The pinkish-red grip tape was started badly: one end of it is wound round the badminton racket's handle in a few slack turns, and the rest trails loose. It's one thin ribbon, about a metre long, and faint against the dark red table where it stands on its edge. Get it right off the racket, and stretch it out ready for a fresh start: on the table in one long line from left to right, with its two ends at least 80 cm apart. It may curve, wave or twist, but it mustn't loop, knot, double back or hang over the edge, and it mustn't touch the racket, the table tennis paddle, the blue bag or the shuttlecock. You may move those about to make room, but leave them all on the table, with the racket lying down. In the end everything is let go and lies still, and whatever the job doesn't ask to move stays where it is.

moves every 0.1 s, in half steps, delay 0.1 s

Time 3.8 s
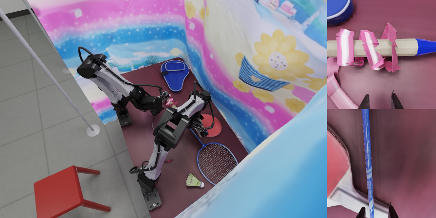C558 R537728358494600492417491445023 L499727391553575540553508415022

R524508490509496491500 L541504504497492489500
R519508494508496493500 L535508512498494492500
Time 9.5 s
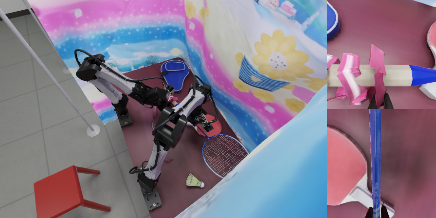C558 R543715356509598481418497443007 L510718393566569529555482418006

R506478492492504494494 L506460531489496492500
R506482497495502493494 L502464544492496494500
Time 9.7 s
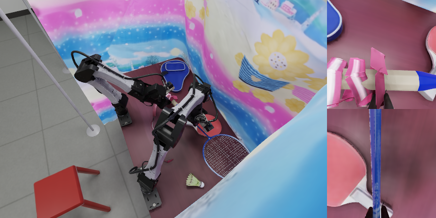C558 R543713355510597479417496444007 L510716395566570528557478421006

R506488501497500494494 L490472562497496494500
R505490498496498495494 L476482575500496496500
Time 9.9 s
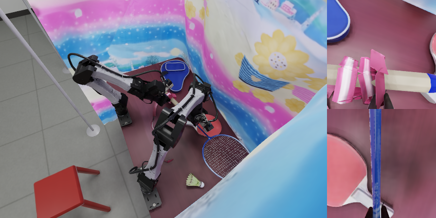C558 R543713355511597479416497446007 L508716399565571527559475423006

R505490498496496495494 L462494584
R504490497495494497494 L447512587504498500500
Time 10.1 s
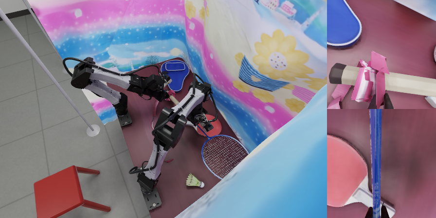C558 R543712355511597479415498447007 L506714406565570529561473426006

R503492499495494497494 L444524579503504504500
R502496505 L446528571502510505500
